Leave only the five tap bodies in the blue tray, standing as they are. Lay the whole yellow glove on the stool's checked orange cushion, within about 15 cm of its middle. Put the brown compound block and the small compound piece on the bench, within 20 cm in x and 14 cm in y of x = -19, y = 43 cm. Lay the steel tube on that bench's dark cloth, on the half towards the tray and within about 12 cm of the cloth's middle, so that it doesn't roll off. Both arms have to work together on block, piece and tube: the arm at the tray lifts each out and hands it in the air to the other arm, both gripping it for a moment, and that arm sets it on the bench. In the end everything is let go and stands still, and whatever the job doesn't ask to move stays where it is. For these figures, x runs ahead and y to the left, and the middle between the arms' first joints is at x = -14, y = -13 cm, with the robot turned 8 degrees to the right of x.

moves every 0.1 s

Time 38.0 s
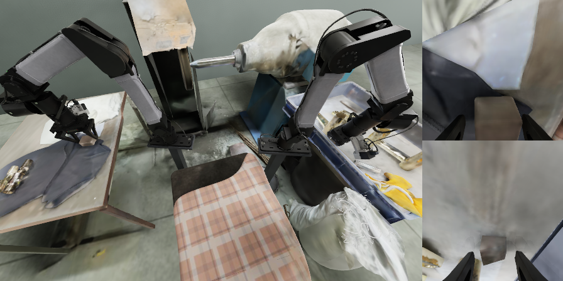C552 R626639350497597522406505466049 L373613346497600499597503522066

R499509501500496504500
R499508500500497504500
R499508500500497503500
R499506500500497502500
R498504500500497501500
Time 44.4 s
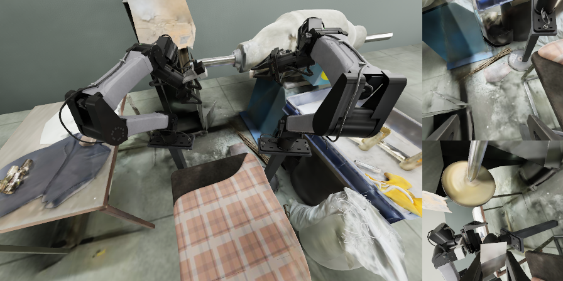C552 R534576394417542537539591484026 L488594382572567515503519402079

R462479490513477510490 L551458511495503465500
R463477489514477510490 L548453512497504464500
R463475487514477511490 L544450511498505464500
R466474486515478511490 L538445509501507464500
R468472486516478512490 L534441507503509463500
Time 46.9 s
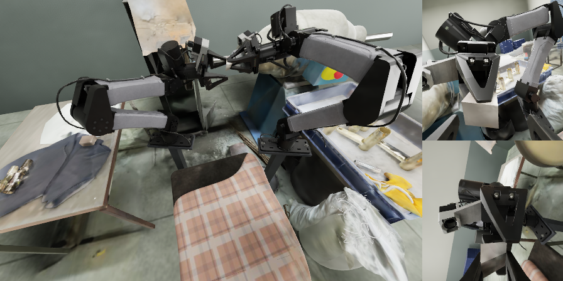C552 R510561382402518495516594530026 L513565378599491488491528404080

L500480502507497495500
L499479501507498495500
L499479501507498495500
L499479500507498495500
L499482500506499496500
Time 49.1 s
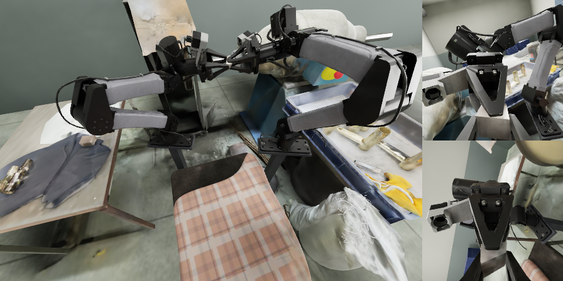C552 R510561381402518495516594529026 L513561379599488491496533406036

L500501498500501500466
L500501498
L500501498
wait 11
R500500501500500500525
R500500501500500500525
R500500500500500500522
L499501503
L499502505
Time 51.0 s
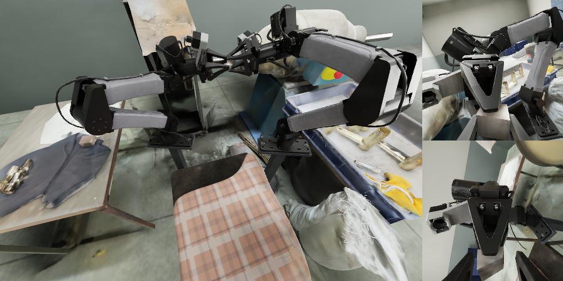C552 R510561381402519495516594529050 L513560378599488489494534406034

L499502504
L500502503
R503500500 L497502503
R506499500 L494503503
R513499501499501499500 L486505505498499502490
R520499502499501499500 L480507505497500503490
R526506504498506497500 L488512506493500508490
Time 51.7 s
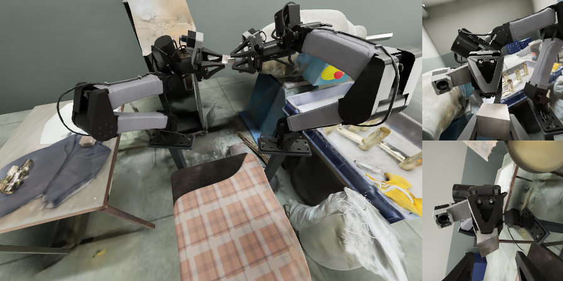C552 R514561385402521501521594529050 L509560381599488493498536407034

R530515505497510496500 L499516505489500512490
R532522505495514494500 L505521504487499516490
R533522506495517493500 L506522505487496519490
R534523505495518492500 L501529506489493522490
R534526506494520491500 L497536508490490525490
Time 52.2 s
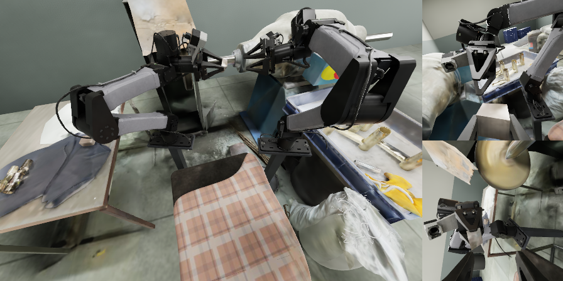C552 R526565391406528521532593520050 L509563382600501495495529405034

R535528506492520490500 L488542507493489528490
R536529505491521491500 L482544505495489530490
R537530503490521491492 L474545503497489531490
R537529501490521492492 L468545501498489532490
R537529498489521493495 L462545500498489532490
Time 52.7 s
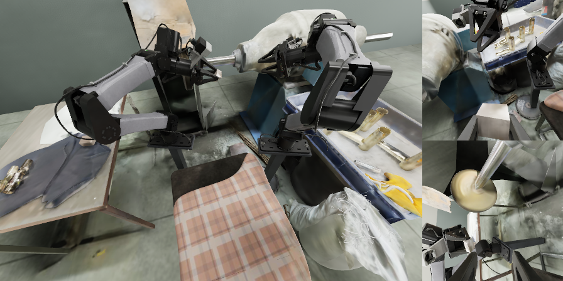C552 R544573398424542550547588498043 L503576385594533510500529404034

R537529497489521493500 L458542498499490531490
R536528495488520494500 L455538497500491530490
R536527493488520495500 L454535495500492529490
R536526490488520496500 L453530493500492528490
R536525488487521496500 L453528492499492527490
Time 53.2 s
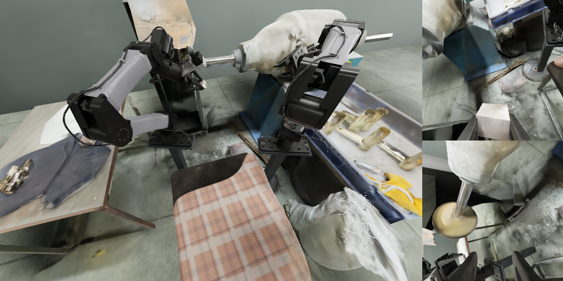C552 R562579400447554566550582473043 L487588389575560527506535407034

R534525486487520497500 L453524492499492526490
R533524484487520498500 L453521492498492524490
R533523482487521498500 L453518492497491523490
R533523480487521499500 L453517491496490522490
R532522478487521500500 L455515490495490521490
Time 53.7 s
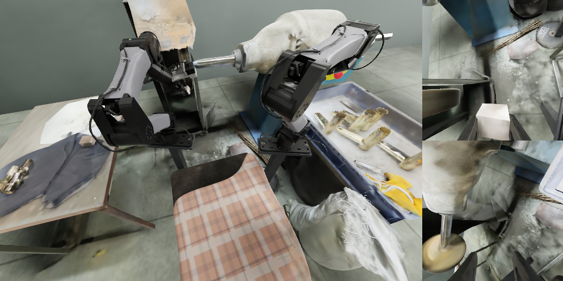C552 R580585396474565572541575448043 L469595392549577542513541410034

R531522476487520500500 L455514489494489519490
R529520474487520501500 L456511489493488518490
R528520473487520501500 L456510488492487516490
R527519471487519503500 L458508487490487515490
R526518470488519503500 L458508486489486513490
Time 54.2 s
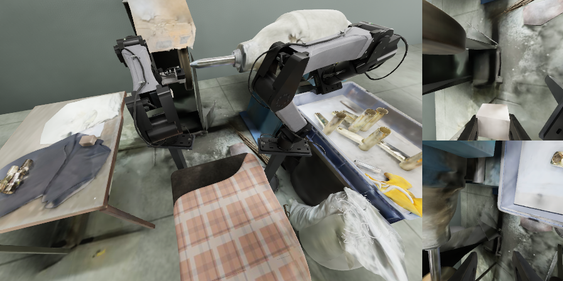C552 R596590387498574567523566428043 L450599393519585549524545414034

R525517469488519503500 L460506484489485511490
R524516468488518503500 L460505483489484510490
R522515466488518503500 L461504481489484508490
R523514465489518503500 L462503480489483507490
R522512464489517503500 L462501479489483506490
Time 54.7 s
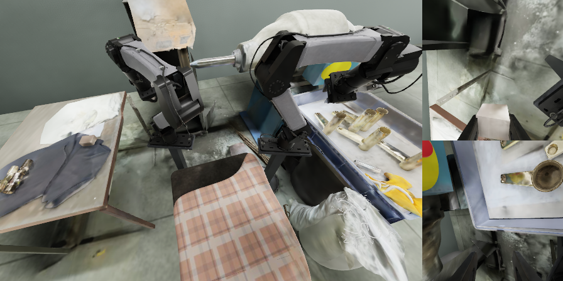C552 R608596374513583555498555417043 L432601389495590543542541419034

R521511464489516502500 L463499478490483505490
R520511463489516502500 L462497477490482505490
R521510462489515501500 L462497476491481505490
R522510461489515501500 L463496475491481504490
R522510460488514500500 L463496473492480503490
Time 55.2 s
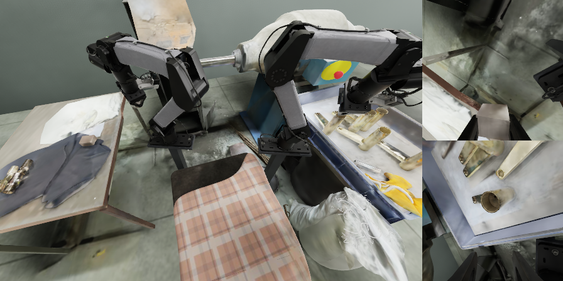C552 R617600359521589540476544414043 L417601381478593531561538430034

R521511459488514501500 L465495471492480502490
R521511458488514501500 L466495469493480502490
R521510458488513500500 L469494467493480501490
R521510457488513501500 L470494465494480500490
R521511458488512501500 L472494464494480499490
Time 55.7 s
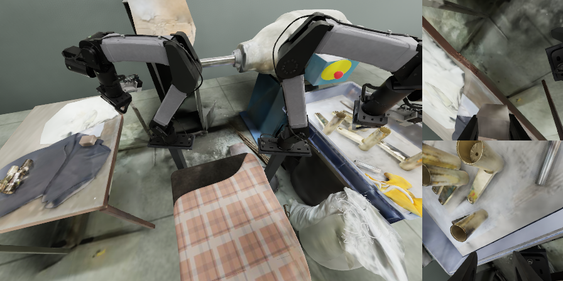C552 R625605344524594524460532414043 L403600370469593517578535449034

R522512457488512501500 L473494463494480499490
R523513458488511501500 L476494463495480498490
R524513458487511500500 L477494462496479498490
R526514460487509500500 L479495460496478497490
R528515461486509499500 L481495459497477496490
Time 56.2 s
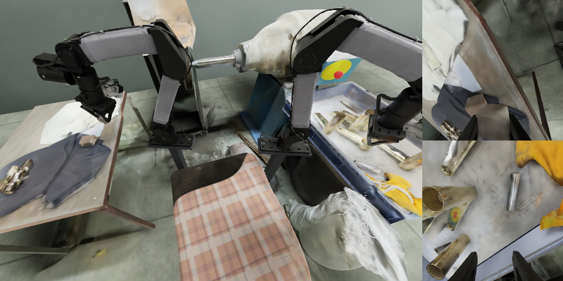C552 R633610331524597511451522416043 L394599357467594505589532467034

R531517465487507500500 L482496459498477495490
R534519468487506500500 L484498458499476495490
R533523474489504501500 L485499458500476495490
R530527478490503502500 L487500458500476494490
R522528485493502504500 L488503461501477493490
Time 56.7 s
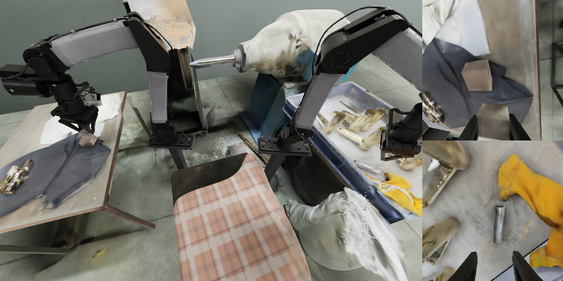C552 R644621320520598498447509416043 L385598340471596495596528497034

R515525489495502505500 L490505465502479492490
R510518491496502504500 L494506474502483493490
R505513494497502503500 L498509480503486492490
R502512496498502503500 L501511486503489492490
R501511497499502504500 L502512487503490491490
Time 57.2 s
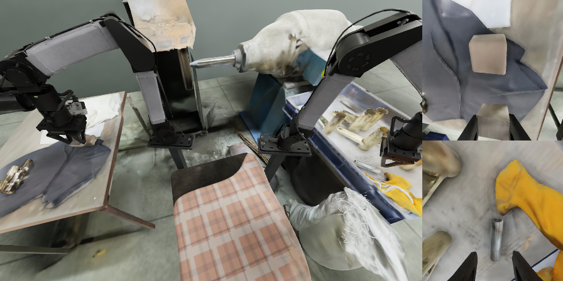C552 R648627318516599496447505416043 L381601331478597493596523514034

R500511498499502504500 L503510490503492492490
R499509498499502504500 L503509493502493492490
R498507499499502503500 L504509495502495492490
R498507499499502503500 L505510497502495492490
R498507499499502503500 L505510497503496492490
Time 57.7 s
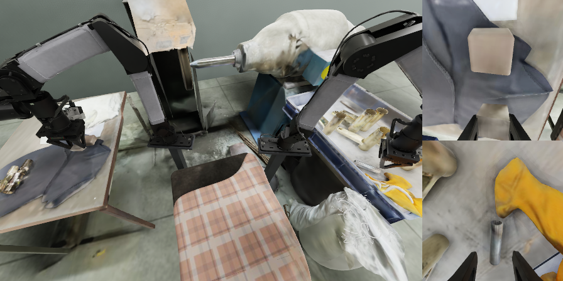C552 R648629318514599496446504416043 L380604329482598494597518518034

R498506499499502503500 L505509497502496492490
R498505499499502503500 L506509498502496493490
R498504499 L506507499502497493490
R498504499 L506505499501497494490
R497505500 L506505499501497494490
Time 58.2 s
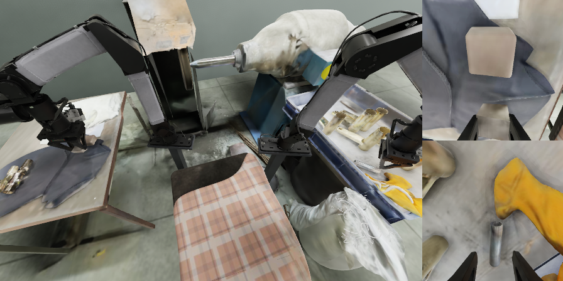C552 R648629318513599496446504416043 L380606329484599495597516519034

R497504500 L506504499501497494490
R498502500 L506504499501497494490
R498501499 L506504499501497494490
R498501500 L507503500501497495490
L508501501502498496490
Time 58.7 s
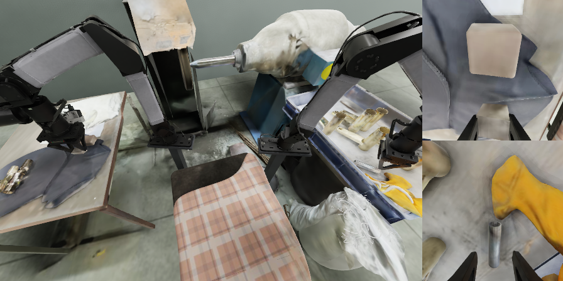C552 R648630318512599495445502417043 L379607328486599494597514521034

L508500502502499497490
L506500502501500497490
L504501502
L502500501
hold
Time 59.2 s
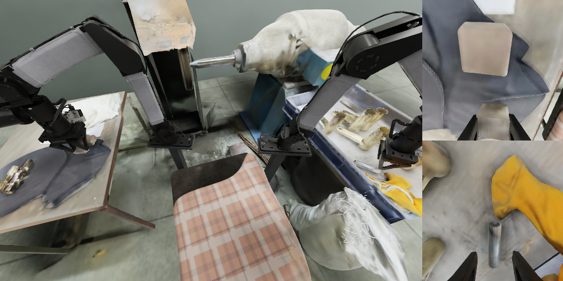C552 R648630318512599495445502417043 L381607328489599495597512522034

hold
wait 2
R500503500 L499503501501500499490
R500505500501499501500 L499506501
R501512501502499504500 L500512501502500496490
R501518501503499506500 L500516501503500495490
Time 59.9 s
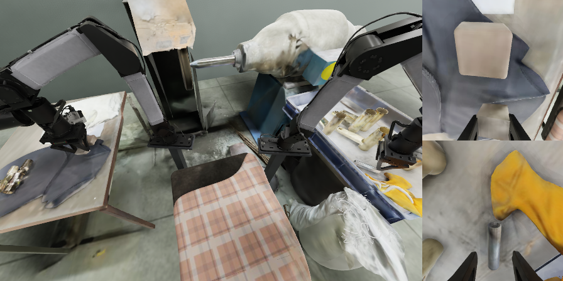C552 R647633318509600496445501417043 L381608328492600496597509522034

R502514501502499504500 L501513501503500495490
R502511501502499503500 L501511501502500496490
R503508500501499502500 L501509501502500497490
R504510500501499502500 L501509501502500497490
R503508500 L501507501
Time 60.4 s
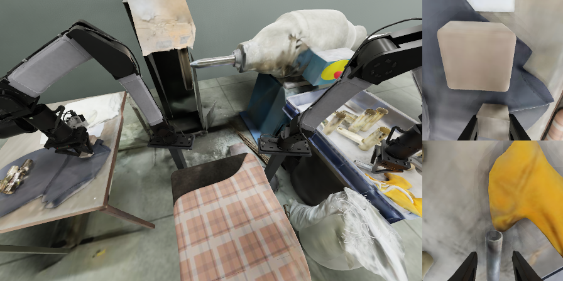C552 R647638318502600498445500417043 L381613328498600499598502522034

R503506500501499501500 L500505501
R504506500501499501500 L500504501
R504507500501499502500 L500505501501500499490
R503506500 L500505501
R502505501 L500505501
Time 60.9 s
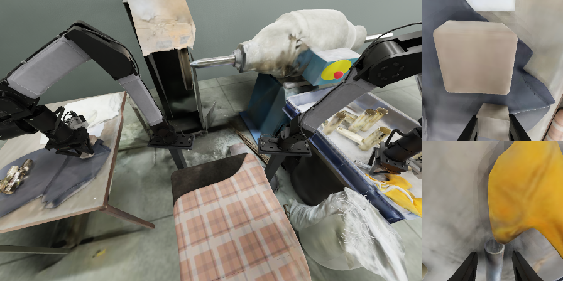C552 R647641318499600499445499417043 L381613328498600499598502522034

R502503501501499500500 L500504501
R502503501 L500504501
R502502500 L500504501
R503501500500499500460 L500504501501500499520
R502501500500499500460 L500503501501500499520
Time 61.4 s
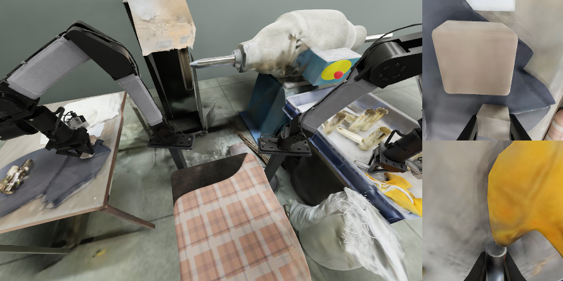C552 R647642318499600500445499417020 L381614328499600500598501522043

R502501500500499500481 L500503501501500499517
R501500501501499500482
R501500501500499499482
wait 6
R500497501 L500496501500500502500
R500494501500500498490 L500494501499500503500
R500485501499500495490 L499485501498500506500
R501475501498500492490 L499477501496501509500
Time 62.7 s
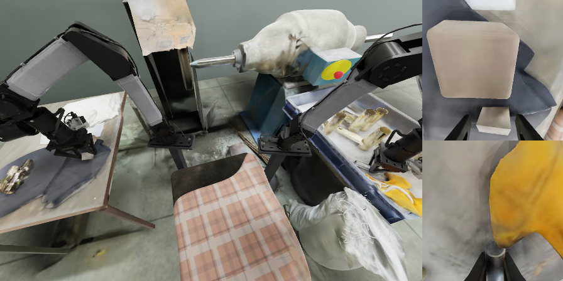C552 R648641318500600499445499417020 L381614328499600500598501522052

R501462500496500488490 L500467507495504513500
R502452499495500485490 L501460513494507516500
R500449501496500484490 L504463522495511516500
R497451503497500485490 L507469530496516514500
R487457511502498489490 L510478536497519512500
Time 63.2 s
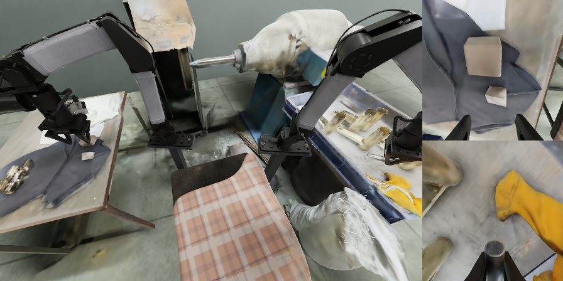C552 R650624317520598492446504416020 L382600334480598493597521512052

R479463519506496492490 L512482538498521511500
R472469527511495496490 L514487540499523510500
R468473532515494498490 L514489540499523509500
R466476535517493500490 L515493541500523508500
R464478536518493500490 L516495541501523507500
